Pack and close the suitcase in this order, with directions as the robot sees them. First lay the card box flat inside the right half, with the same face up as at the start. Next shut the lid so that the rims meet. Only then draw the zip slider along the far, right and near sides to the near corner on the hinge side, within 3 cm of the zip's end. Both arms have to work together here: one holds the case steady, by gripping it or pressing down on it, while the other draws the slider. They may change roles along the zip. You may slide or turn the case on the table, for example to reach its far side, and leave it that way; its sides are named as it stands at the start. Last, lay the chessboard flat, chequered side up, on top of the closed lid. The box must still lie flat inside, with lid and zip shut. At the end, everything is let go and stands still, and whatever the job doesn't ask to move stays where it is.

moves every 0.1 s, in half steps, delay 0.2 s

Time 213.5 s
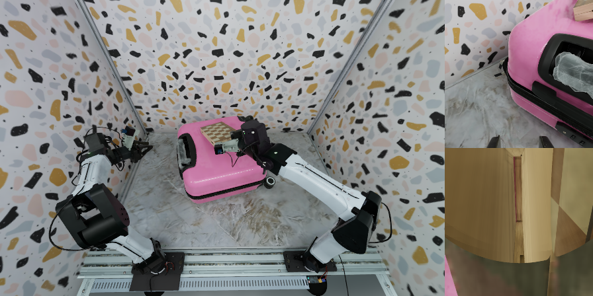C550 R510620370461545580484411542027 L414638371561535571577496436028

R498498496
R498498496
R498498496
R498498496
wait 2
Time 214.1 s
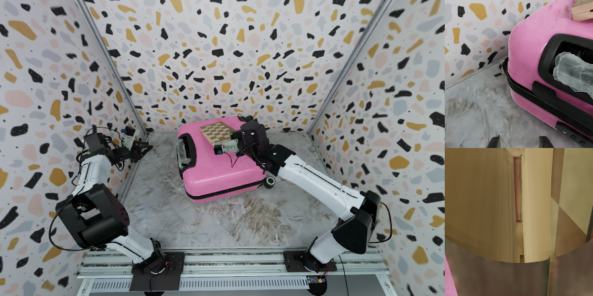C550 R510620370461544581485410542027 L414638371561535571577496436028

hold
hold
hold
R502502501500500500506
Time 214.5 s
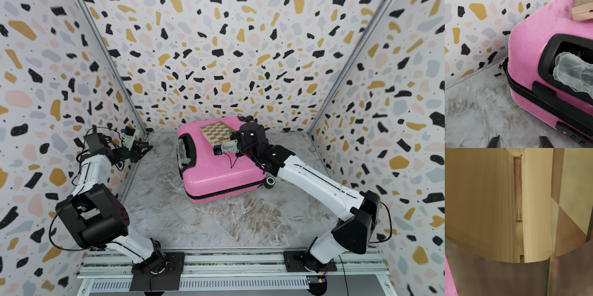C550 R510620370462544581483410541027 L414638371561535571577496436028

R500506500
R500508500500500500514
R503512499
R501510498498500499506
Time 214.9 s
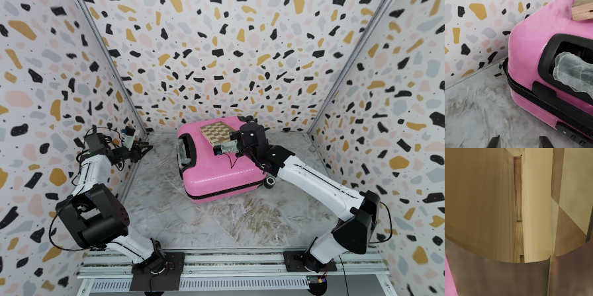C550 R510621370461543581483410540029 L414638371561535571577496436028

R500506500
R500506500498500499505
R501508498497500498507
R502514497495500497515
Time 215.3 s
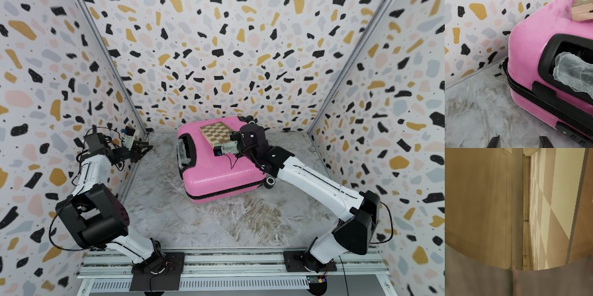C550 R510621370461543582484410540039 L414638371561535571577496436028

R503520495493500496511
R504526493491500495518
R505532491490500494513
R506538490485500494516
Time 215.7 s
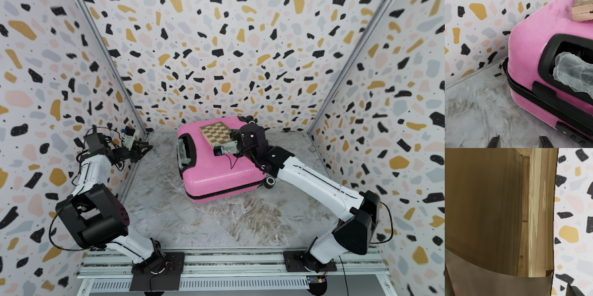C550 R510621370461543582484410540057 L414638371561535571577496436028

R507542488483500493510
R508546486482502492514
R509550484480502491509
R511554481478500490507
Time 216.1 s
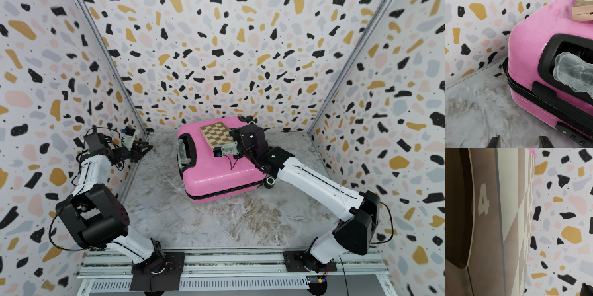C550 R510623369462544581483410541078 L414638371561535571577496436028

R512556479477500489500
R513558478475500488500
R514556476475500488500
R515548474474500489500
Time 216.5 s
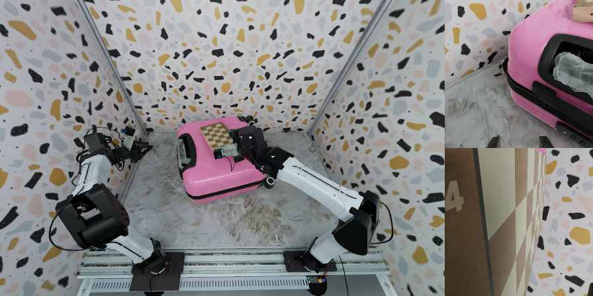C550 R510625368463548579481413545087 L414638371561535571577496436028

R514542471476500490500
R514534469477500491500
R515526467479500492500
R514520469482500494500
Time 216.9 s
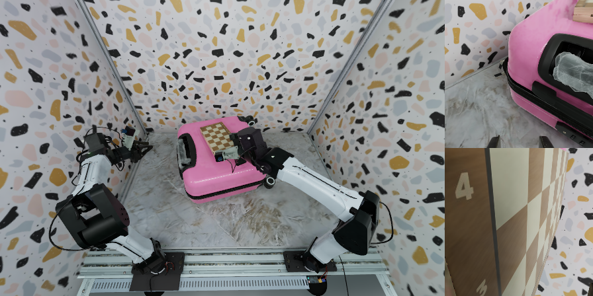C550 R512630366465555576478416550087 L414638371561535571577496436028

R514516471484500495500
R514514471486500496500
R514518471489500496500
R516520465489500496500
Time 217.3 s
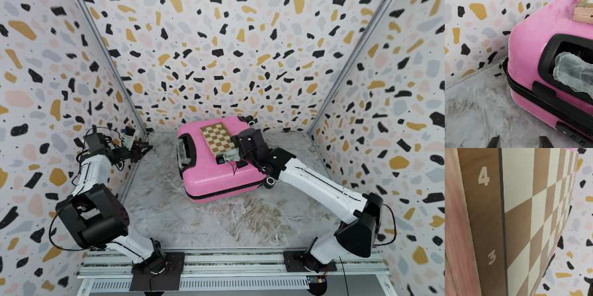C550 R513630363466558574477419553087 L414638371561535571577496436028

R519526460487502495500
R520524458487502495500
R521524464489502496500
R522530466487502495500
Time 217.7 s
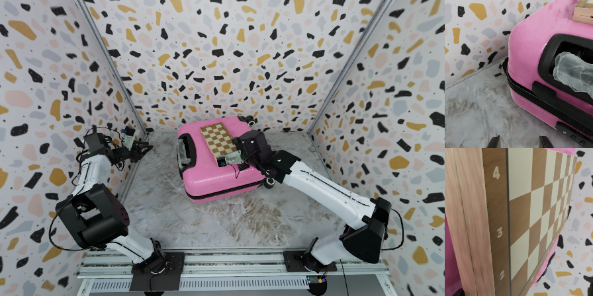C550 R514629359465558574477418553087 L414638371561535571577496436028

R518542478486504492500
R514546480484504491500
R514548480484502488500
R516546477484502491500
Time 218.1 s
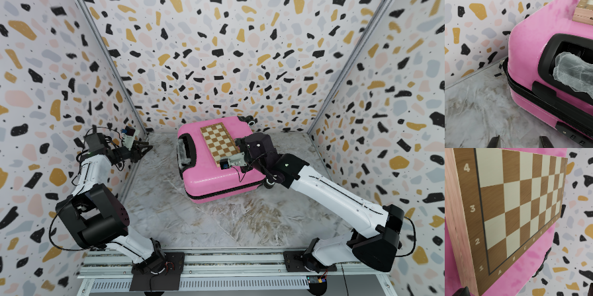C550 R516626355463556574479417552087 L414638371561535571577496436028

R518542473484502491500
R517544475484502491500
R513544482485502489500
R513548486484504488500
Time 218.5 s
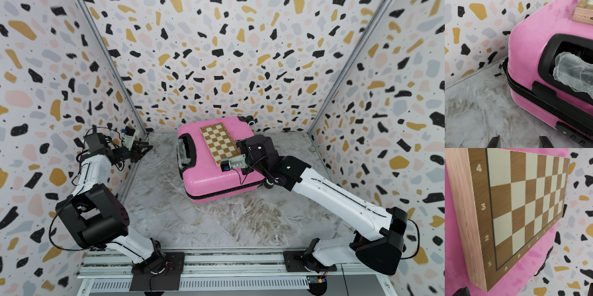C550 R517626353463556574479417551087 L414638371561535571577496436028

R511550490484504488500
R511550490484502488500
R511550490484502488500
R511548490484502488500
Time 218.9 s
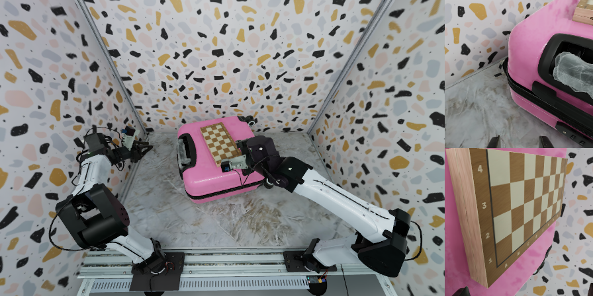C550 R517625352463555575479417551087 L414638371561535571577496436028

R508540493487502490500
R505530496491500492500
R501522498494500494500
R500514500
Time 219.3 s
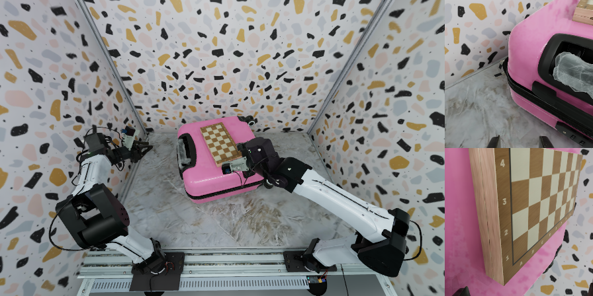C550 R518629351466560572477420555087 L414638371561535571577496436028

R499504502
hold
R499496502
R499496502
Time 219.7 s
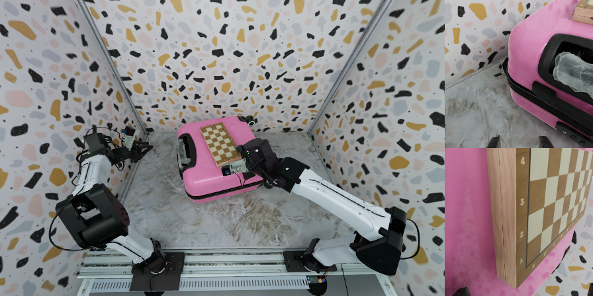C550 R519632350467562571475422557087 L414638371561535571577496436028

R499496502
R499496502
R497496501
R497496501
R499496502
R499496502
R501482494
R505470487
R516450477
R524432470
R543420465
R560416461
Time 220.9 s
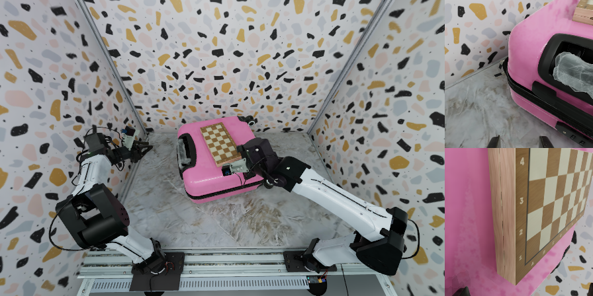C550 R519630349467563570475423558087 L414638371561535571577496436028

R570418460
R572424461
R562440469
R551454472
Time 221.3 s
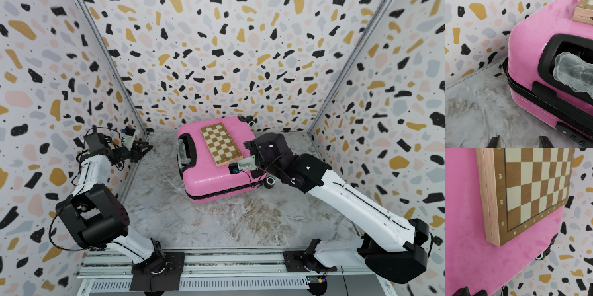C550 R526619345467561572477421557087 L414638371561535571577496436028

R534472478
R522484483
R514486485
R512484488
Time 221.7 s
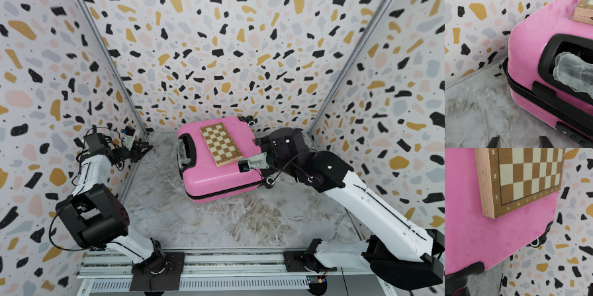C550 R532613343468562572476421557087 L414638371561535571577496436028

R511482490
R511480490
R510480492
R507484495
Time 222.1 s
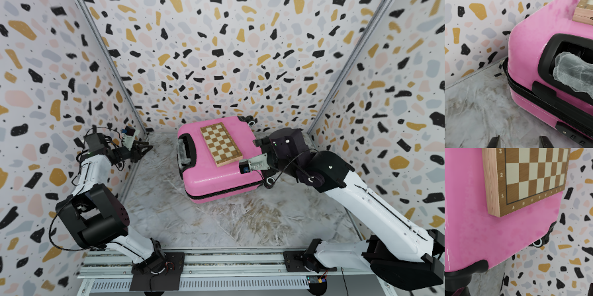C550 R532613342468563571475422558087 L414638371561535571577496436028

R503494499
hold
R499506502
R499506502
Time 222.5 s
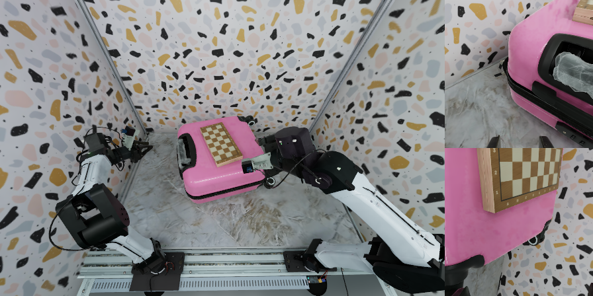C550 R534610341467561572476421556087 L414638371561535571577496436028

R499506502
R499506502
R499506502
R499504502
R499504502
R499504502
R499504502
R499504502
R499504502
R499504502
R499504502
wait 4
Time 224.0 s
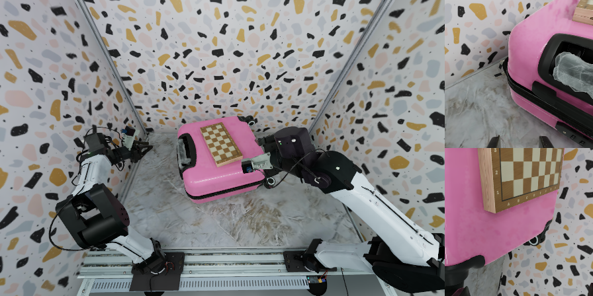C550 R533611341467562571476421557087 L414638371561535571577496436028

hold
hold
hold
hold
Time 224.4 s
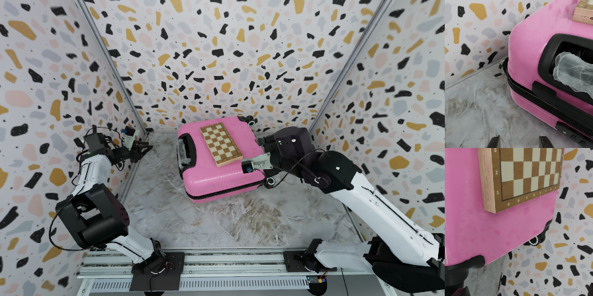C550 R533611341467562571476421557087 L414638371561535571577496436028

done
